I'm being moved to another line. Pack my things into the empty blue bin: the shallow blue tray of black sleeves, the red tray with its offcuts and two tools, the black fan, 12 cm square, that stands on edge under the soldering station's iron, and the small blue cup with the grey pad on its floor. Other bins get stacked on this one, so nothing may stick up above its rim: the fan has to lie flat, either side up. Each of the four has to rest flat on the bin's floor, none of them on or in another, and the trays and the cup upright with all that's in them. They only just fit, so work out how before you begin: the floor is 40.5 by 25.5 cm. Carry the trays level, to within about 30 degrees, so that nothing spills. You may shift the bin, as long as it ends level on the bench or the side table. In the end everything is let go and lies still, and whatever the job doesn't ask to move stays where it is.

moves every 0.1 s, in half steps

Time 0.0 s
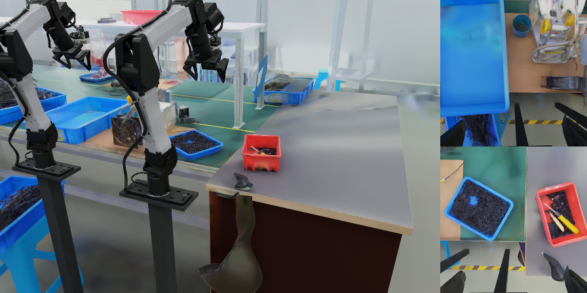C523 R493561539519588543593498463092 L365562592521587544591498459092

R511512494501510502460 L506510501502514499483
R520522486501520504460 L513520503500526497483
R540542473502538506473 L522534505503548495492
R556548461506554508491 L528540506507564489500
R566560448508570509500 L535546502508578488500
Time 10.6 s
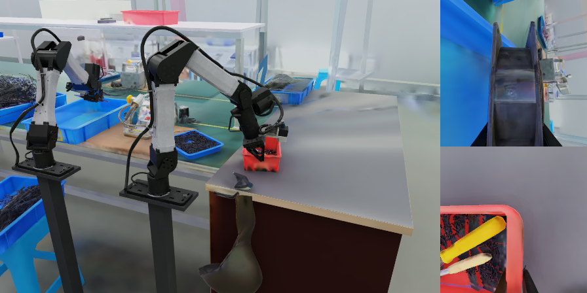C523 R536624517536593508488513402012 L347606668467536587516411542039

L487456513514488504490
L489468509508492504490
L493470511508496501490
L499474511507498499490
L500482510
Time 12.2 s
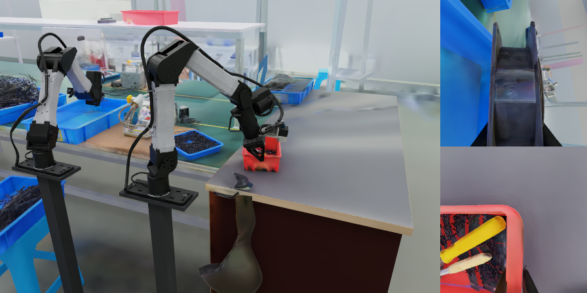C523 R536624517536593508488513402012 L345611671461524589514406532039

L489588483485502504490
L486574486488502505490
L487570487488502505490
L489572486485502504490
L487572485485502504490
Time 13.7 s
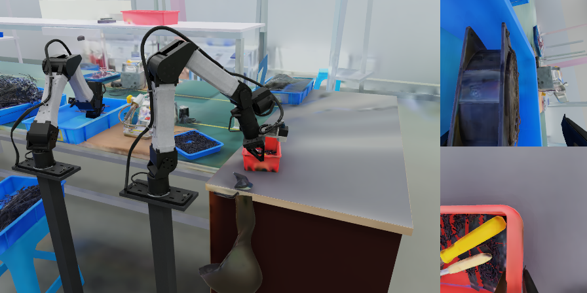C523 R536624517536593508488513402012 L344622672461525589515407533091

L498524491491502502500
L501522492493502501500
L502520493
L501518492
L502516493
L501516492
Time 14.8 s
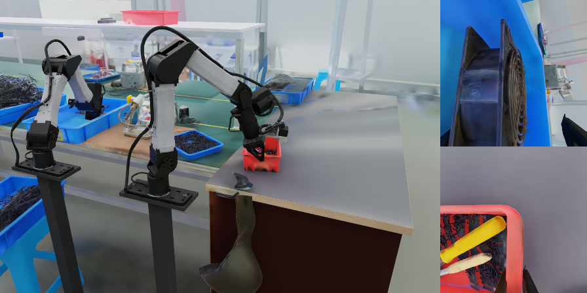C523 R536624517536593508488513402012 L343624671462528588516408536091

hold
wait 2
L498504501482500507500
L496508501466500512500
L487500485464500516500
L478492467470500517500
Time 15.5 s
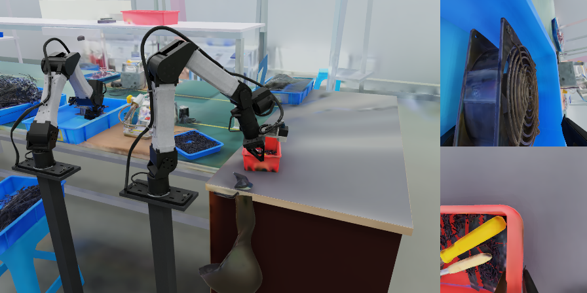C523 R536624517536593508488513402012 L343627670461540583520416550091

L466488445480500514500
L456482430489498509500
L459442435495500507500
L475400451
L509368448497522513460
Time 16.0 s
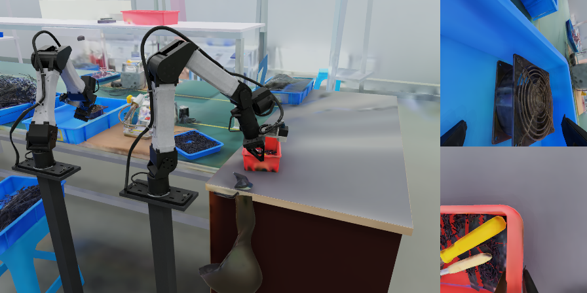C523 R536624517536593508488513402012 L337622657459548578525424560080

L536356437494540521460
L558380416485558533469
L576406407481570539486
L588428399477576545494
L600434397478582546500
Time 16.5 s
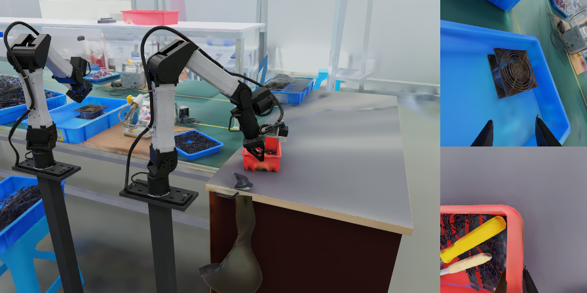C523 R536624517536593508488513402012 L345601638476552582558440555039

L601434396483584545500
L600436395486584545500
L601442393488586546500
L601448393490586544500
L603456395492586543500
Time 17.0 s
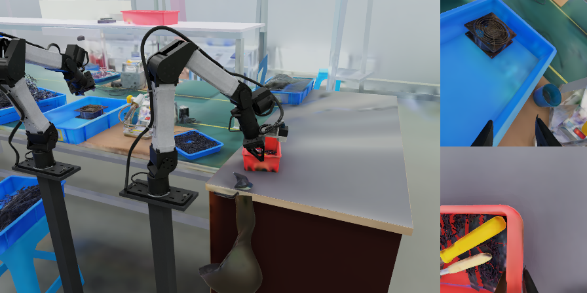C523 R536624517536593508488513402012 L363591614503561579592468522039

L604458396495586541500
L605456401499588537500
L606446405504588533500
L609442413509588529500
L609446415509586526500
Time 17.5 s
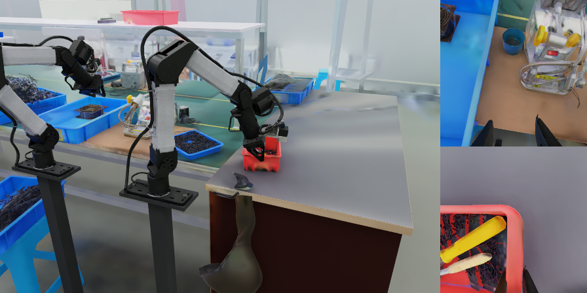C523 R536624517536593508488513402012 L382589592527571565595493469039

L608460417508586525500
L606466418508586522500
L608476424508586519500
L610488425508588519500
L611498430507588518500
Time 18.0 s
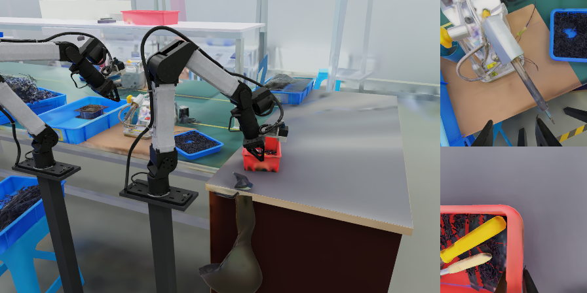C523 R536624517536593508488513402012 L402589576544578545563509423039

L610502433508590516500
L610508438509590514500
L612512444508592509500
L611518453509594505500
L611524455510596502500
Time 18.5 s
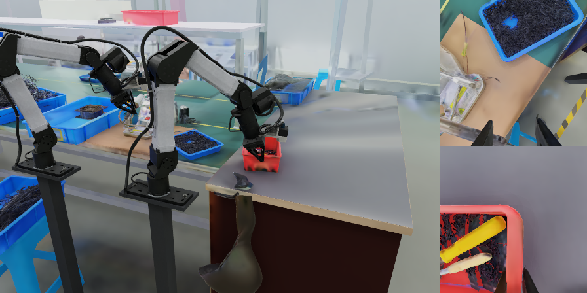C523 R536624517536593508488513402012 L422599567551584519512516402039

L609532459508598501500
L607536464509600498500
L603544475508602494500
L601550481508602491500
L593552491507600486500
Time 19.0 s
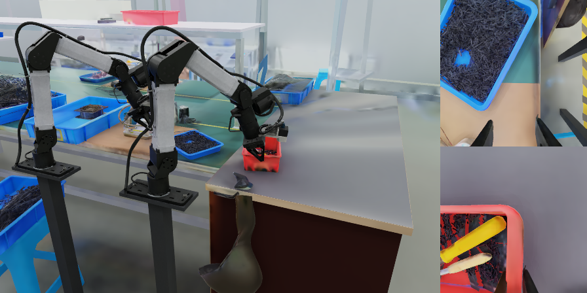C523 R536624517536593508488513402012 L439615565547588491454516413039

L586552497506596482500
L570534500505580481500
L555518504502564480500
L538494499500542482500
L529482497499526483500
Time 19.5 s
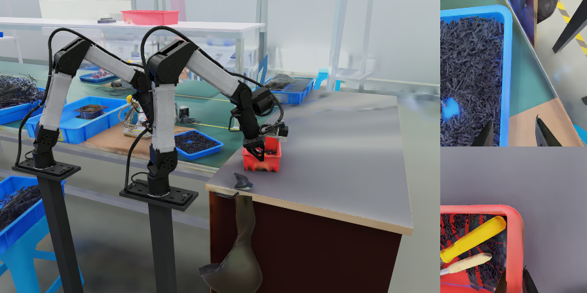C523 R536624517536593508488513402012 L448626566543586474424520439039

L519476495497514487500
L519476498495508491500
L517478499495504491500
L517480499495502491500
L512486498495502494500
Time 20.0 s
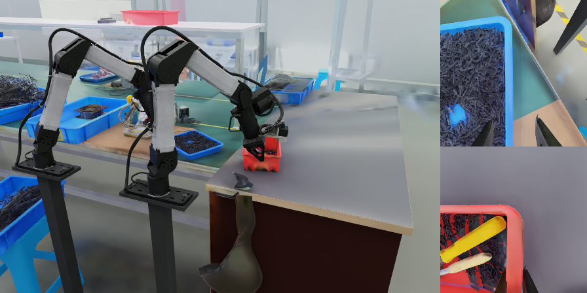C523 R536624517536593508488513402012 L450624565545585472422522442039

L508490501
L506496501
hold
hold
hold
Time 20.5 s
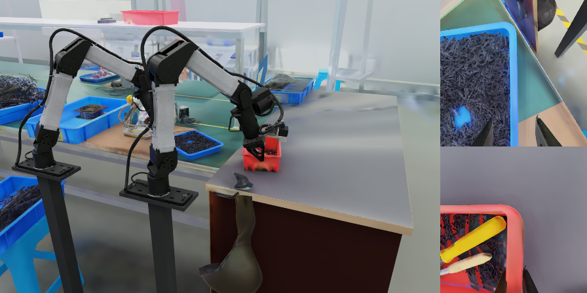C523 R536624517536593508488513402012 L451623565546583470422523442039

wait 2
L506512495
L514526491
L520542486
L522552479
L517550473
L509548470497498505500
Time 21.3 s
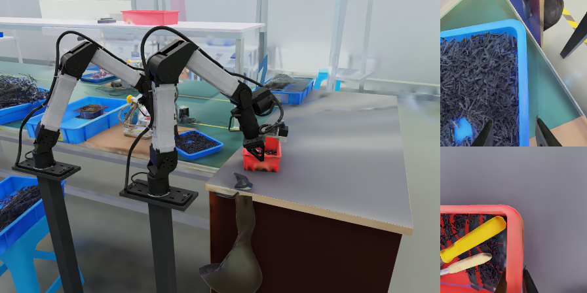C523 R536624517536593508488513402012 L456628566549582471422526443039

L504544473498496507500
L498544476496496508500
L492542475496498511500
L488534479498498510500
L486530480498498510500
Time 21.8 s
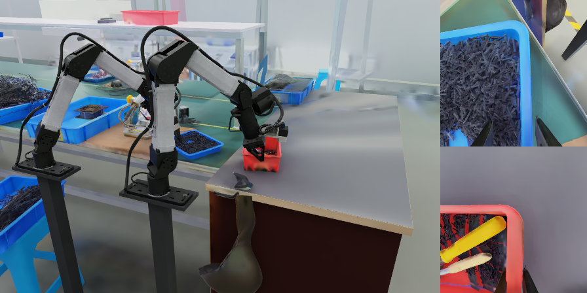C523 R536624517536593508488513402012 L458631565549582471423526442039

L486526483499498508500
L486524483499498508500
L488524482499498508500
L490518485498498507500
L494512492
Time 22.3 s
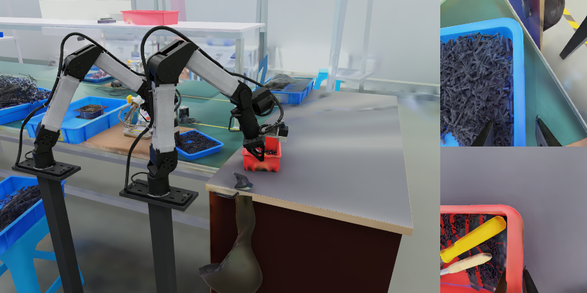C523 R536624517536593508488513402012 L457633563548583471423525442039

L494510492
L494508492
L492508494
L493506495
L495506494
L495504494
L496504495498500501462
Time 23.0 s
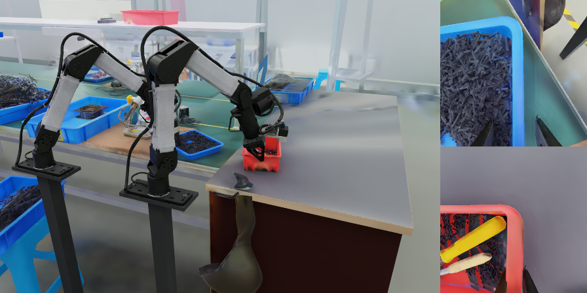C523 R536624517536593508488513402012 L458633563549583471423525441027

L497504497500500500462
L492508496498500504485
L493508501501500504490
L493508501501500504490
L493508501501500504490
L493490501
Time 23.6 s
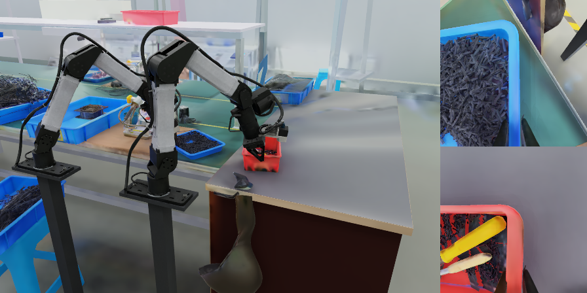C523 R536624517536593508488513402012 L458633563549582471423526442011

L496472501
L500450503
L506428508503500497490
L514414514506498492490
L522404518508498488490
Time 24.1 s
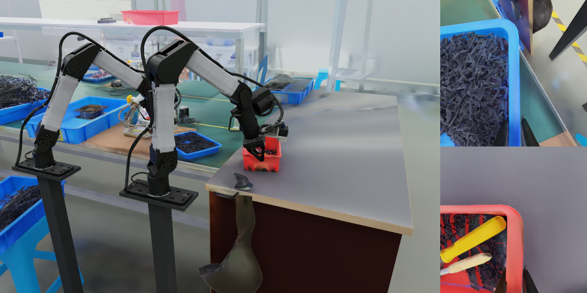C523 R536624517536593508488513402012 L454631560542585467421516441011

L529410523510498484490
L534416526512498480490
L534420526513500479490
L534420526513500479490
L534420526513500479490
L534420526512500477490
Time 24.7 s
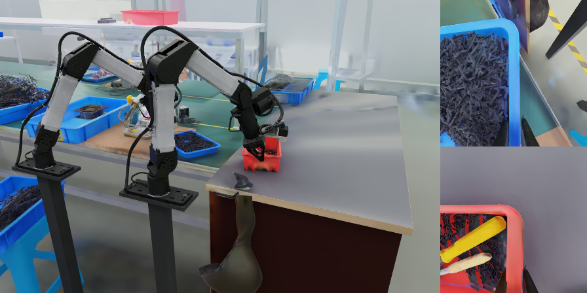C523 R536624517536593508488513402012 L454629560540586468421514441011

L533426525511500478490
L531434519508500478490
L521450513504502483490
L512476505501502492490
L506496501
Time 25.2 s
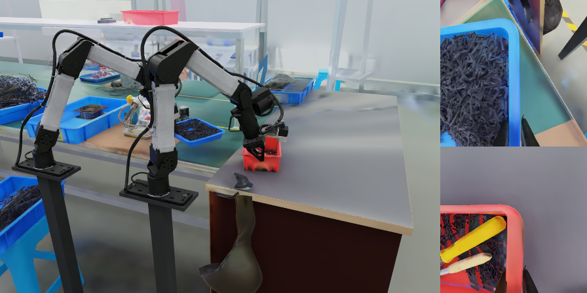C523 R536624517536593508488513402012 L458620562547584472423524442011

L500506497
L500506497
L499506498
L499508498
L498508501
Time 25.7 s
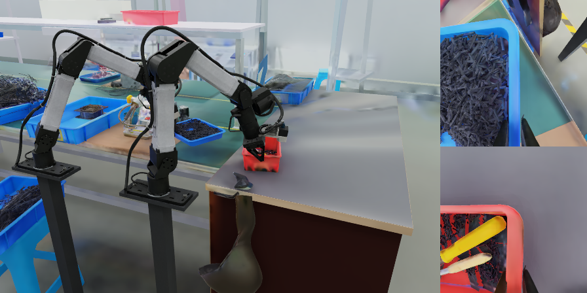C523 R536624517536593508488513402012 L458619562548583471422524442011

L498508501
L498508501
L498508501
L498508501
L498508501
L498506501
L498506501
L498506501
L498506501
L500486503499492498490
L499464506499484498490
L499420511499470496490
L500376516499456493490
R500478500 L502328524503442487490
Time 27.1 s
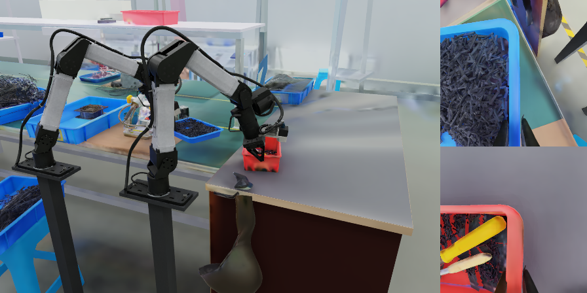C523 R536624517536593508488513402012 L457614563548584474429520432011

R500458500 L505298532506434482490
R492426509500490500490 L498294535506426482490
R488400520503482495490 L485308538503420485490
R471390550507458489490 L470330545500412490490
R454384579511436485490 L458344550499408493490
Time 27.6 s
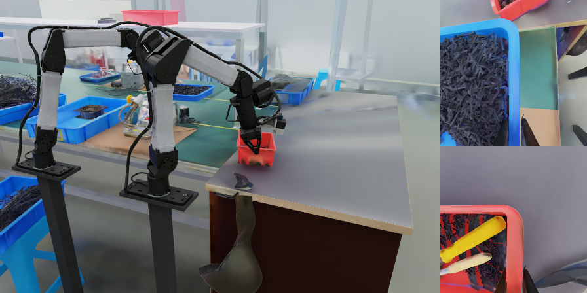C523 R530615518528596506497507400012 L455580570559581498466523409011

R433394604513422487490 L443358557501402492490
R418410611512418490490 L431366564502400490490
R408426612512418493490 L415382570505398491490
R404432610513420494490 L406392575505396491490
R403434608515424496490 L392410583506394492490
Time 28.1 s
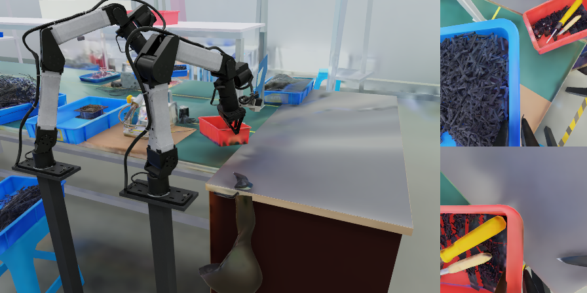C523 R512606538520596519547508412012 L444561578552582524517517403011

R401434610515426496490 L382424592508392494490
R400438608514426499490 L373448597509392495490
R397446608513426500490 L369466595509392498490
R404458600510432502490 L360482594507392502490
R406464590508436504490 L353486592510394502490
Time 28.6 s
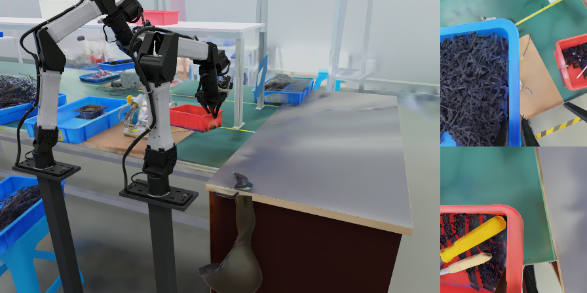C523 R493599559508596528582509444012 L422556592530584545569513429011

R425466572508450504490 L350498595511394504490
R440468557511460504490 L345514589509396508490
R462470536511474504490 L340530582509398511490
R475474520510484502490 L339546578506400513490
R483476514508490504490 L338554571504404515490
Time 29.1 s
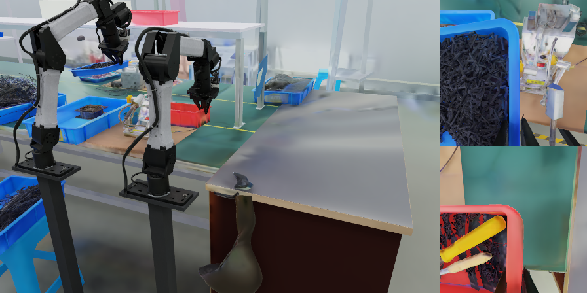C523 R486598566502596529591510460012 L397562609501587550597511479011

R486476511508494504490 L340552570507408515490
R486476511508494504490 L344562566507410518490
R486476511509494505490 L346572562504412520490
R486480509508496504490 L351586558501414523490
R489484506505496503490 L354594555496414524490
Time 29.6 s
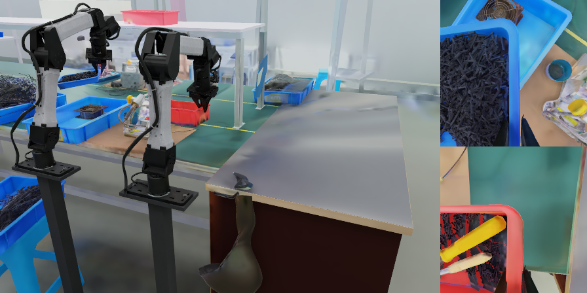C523 R485597568500595531592512462012 L371574623477588541594511531011

R494488502 L357600550496416524490
R497490503 L360602548498416525490
R499494498 L368604544499416524490
R500494497 L375608540499416524490
R502494499 L390598539502420524490
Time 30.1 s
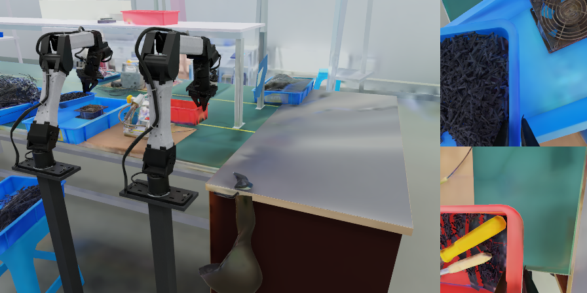C523 R484596568499595531592513463012 L350599634460590516567517572011

R502496499 L400584536506424526490
R502496499 L417558525506438526490
R500496497 L430538516506450526490
R500496497 L449512504506468526490
R500496500 L459496497503482526490
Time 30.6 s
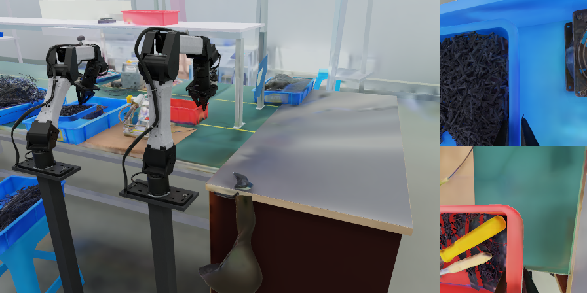C523 R484595568499595532592513463012 L341612640457590503541517590011

L465488492502490527490
L465488492499494527490
L467490491498494525490
L467490491498496525490
L469492494499498524490
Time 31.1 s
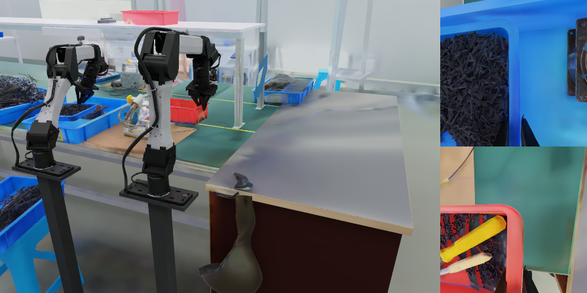C523 R484595568499595532592513463012 L340611640454589502537517591011

L473492496498498520490
L479496497497500518490
L486498496497500513490
L492498499499502508490
L496498498
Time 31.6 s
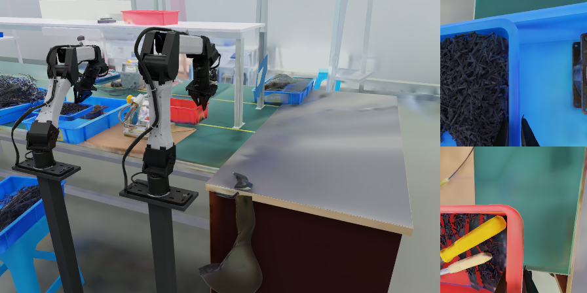C523 R484595568499595532592513463012 L336611639447585501535521591011

hold
hold
hold
hold
L503496500
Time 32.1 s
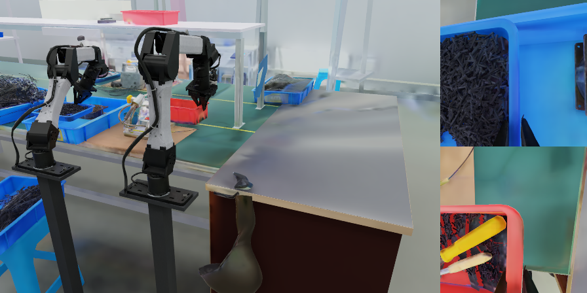C523 R484595568499595532592513464012 L336611639446584501535522591011

L503494500
L501494502
L501494502
L501496502
L501496502
L501496502
L503496500
L501496502
L500512497
L501530494502498499490
L500550487
L500556482497498500490
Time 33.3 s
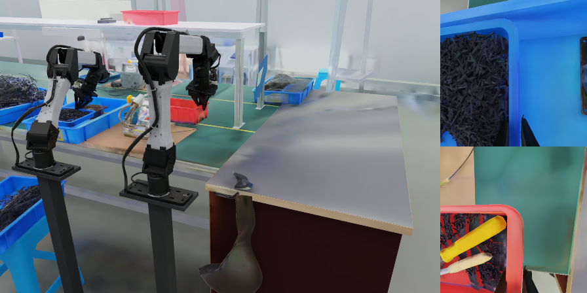C523 R484595568499595532592513464012 L336619639446584500535522591011

L499548483
L498540481499498498490
L498528481
L498524481
L497518484
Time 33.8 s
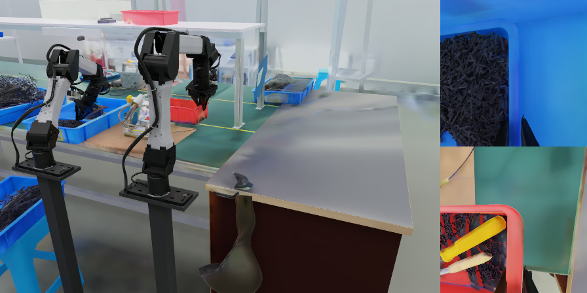C523 R484595568499595532592513464012 L336631636446584499535524590011

L497514487
L497512490
L500516490
L499516493
L500516497
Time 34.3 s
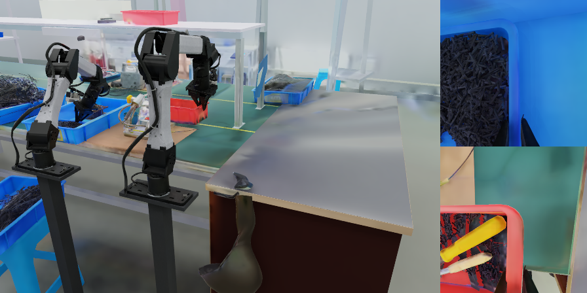C523 R484595568499595532592513464012 L335632636445583500535523591011

L502516499
L502516499
L502516499499498496530
L502516499499498496530
L502516499499498496520
L502516499
L502516499
L503514497
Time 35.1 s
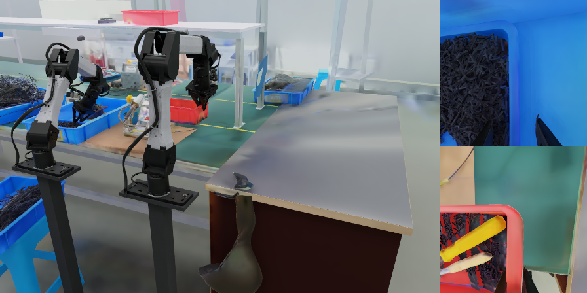C523 R484595568499595532592513464012 L335632636445583500536523590039

L502514496
L500514497
L499512496
L499512496
L499510496
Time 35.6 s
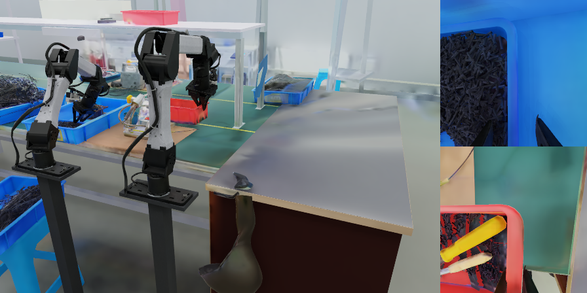C523 R484595568499595532592513464012 L335633636446584500536522591039

L499510496
L499510496
L499508496
L499508496
L499508496
L499508496
L500506497
L500506497
L500506497
L500504497
L500504497
L503482497
L509460498
L516428500
L522402511507502499500
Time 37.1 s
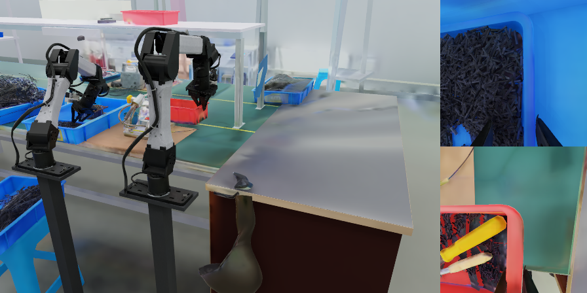C523 R484595568499595532592513464012 L335630632446584493534529589039

L546372512518516493500
L563354495521528491500
L589332473521544485500
L605318455520556481500
L614330443518564480500
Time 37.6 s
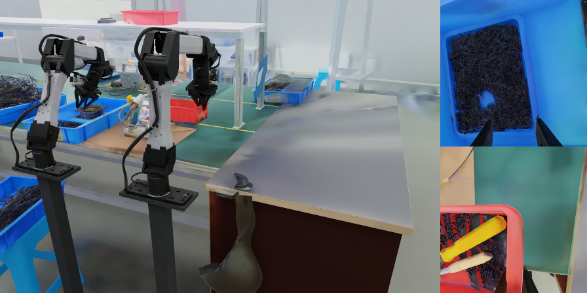C523 R484595568499595532592513464012 L348609627453588507551521583039

L614348434515566480500
L618364426510568481500
L620372422509568480500
L626378420511568478500
L629384417512568477500
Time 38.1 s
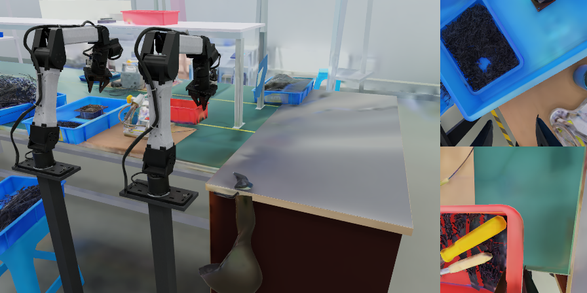C523 R484595568499595532592513464012 L371590613470592524582512556039

L634390418512568477500
L637392421512568474500
L641396423516568472500
L643400419514568470500
L646412416513570471500
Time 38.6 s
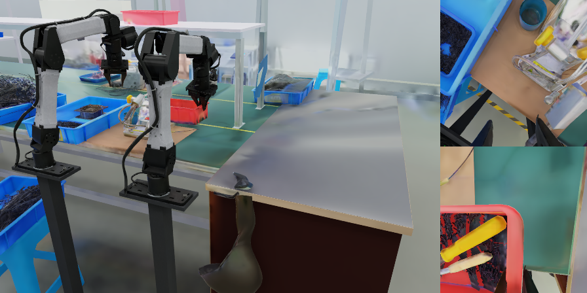C523 R484595568499595532592513464012 L399580597493595531598502518039

L647422418510570471500
L647446421507570476500
L651466425503570479500
L641488436502564483500
L629494443500560484500
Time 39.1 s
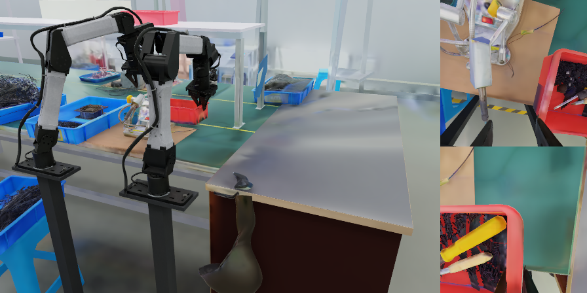C523 R484595568499595532592513464012 L428579584514595527597492478039

L590498465503544485500
L558500483506530485500
L527488488507518489500
L509482482503514495500
L507468484506512492500
